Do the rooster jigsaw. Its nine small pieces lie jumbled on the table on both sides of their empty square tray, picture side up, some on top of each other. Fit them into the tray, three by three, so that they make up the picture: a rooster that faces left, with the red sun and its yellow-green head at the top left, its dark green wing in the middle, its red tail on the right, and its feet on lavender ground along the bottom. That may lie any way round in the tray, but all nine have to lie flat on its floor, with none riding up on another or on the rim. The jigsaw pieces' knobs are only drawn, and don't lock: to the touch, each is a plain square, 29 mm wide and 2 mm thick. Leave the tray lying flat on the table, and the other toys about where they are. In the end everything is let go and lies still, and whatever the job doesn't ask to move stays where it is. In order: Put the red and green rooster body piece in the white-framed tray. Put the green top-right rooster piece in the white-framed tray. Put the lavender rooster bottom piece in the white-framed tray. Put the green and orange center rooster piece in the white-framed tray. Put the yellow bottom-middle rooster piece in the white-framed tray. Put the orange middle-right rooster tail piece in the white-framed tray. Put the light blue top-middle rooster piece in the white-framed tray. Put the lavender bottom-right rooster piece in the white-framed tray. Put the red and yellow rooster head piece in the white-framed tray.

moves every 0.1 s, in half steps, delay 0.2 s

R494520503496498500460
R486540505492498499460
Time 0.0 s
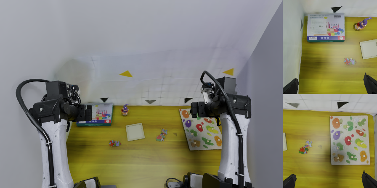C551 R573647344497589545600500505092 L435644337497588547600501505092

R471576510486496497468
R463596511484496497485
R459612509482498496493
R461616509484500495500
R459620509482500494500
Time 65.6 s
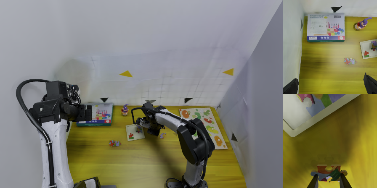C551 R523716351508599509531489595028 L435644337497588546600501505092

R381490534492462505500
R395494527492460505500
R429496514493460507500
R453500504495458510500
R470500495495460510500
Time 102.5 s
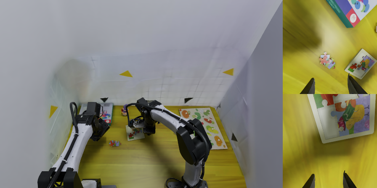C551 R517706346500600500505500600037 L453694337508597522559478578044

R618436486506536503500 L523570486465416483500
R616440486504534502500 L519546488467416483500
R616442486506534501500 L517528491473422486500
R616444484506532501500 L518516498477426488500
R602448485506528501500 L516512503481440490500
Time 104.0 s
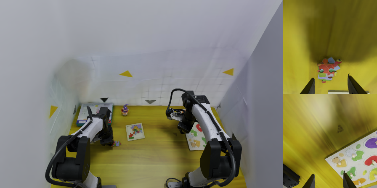C551 R562690341499600495553504585037 L459715334514599499478504598044

R506486501506498499500 L504506496
R504496498 L502504496
L500504496
hold
hold
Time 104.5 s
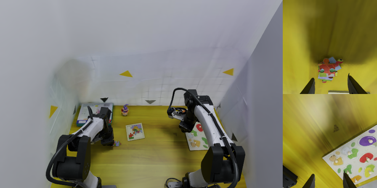C551 R562686341499600501552500585037 L459715334515599498478505597044

hold
hold
hold
hold
L506502499
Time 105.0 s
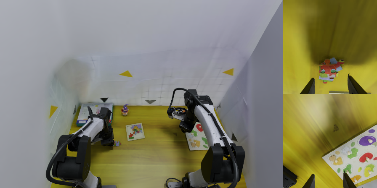C551 R563686341500600501552499585037 L459716334515599498478505597044

L512506497504502500500
L514508495
L513508493506500501500
L506510497
L502510500
L500510502
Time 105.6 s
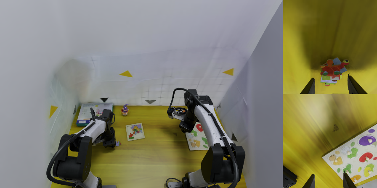C551 R563686341500600501552499585037 L462718333515599499479504598044

L500510502
L500508500
L498506500
L498504500
hold
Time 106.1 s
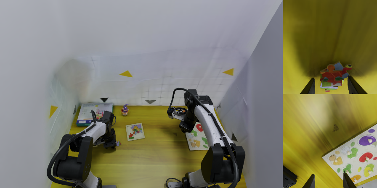C551 R563686341500600501552499585037 L462721333515599501479502598044

hold
hold
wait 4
L502480518506500499500
L505460537512500497500
L486442523506500501494
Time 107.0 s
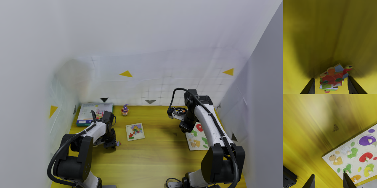C551 R563686341500600501552499585037 L462721333515599501479502598044

L465424505498500504494
L474448504494502505500
L486474521496504506500
L498494524493506507500
L499504516489504509500
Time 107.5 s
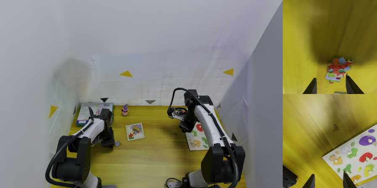C551 R563686341500600501552499585037 L460715331515599495478509597039

L499502514493504509500
L503500516497502508500
L501498516501502506500
L501498516
L499494516506500504500
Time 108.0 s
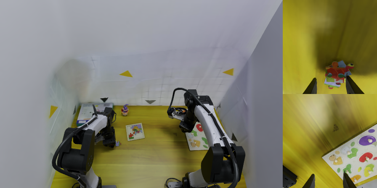C551 R563686341500600501552499585037 L461718332511598486479516596039

L499494516506500504500
L497492516
L497492516
L495492516
L497492516
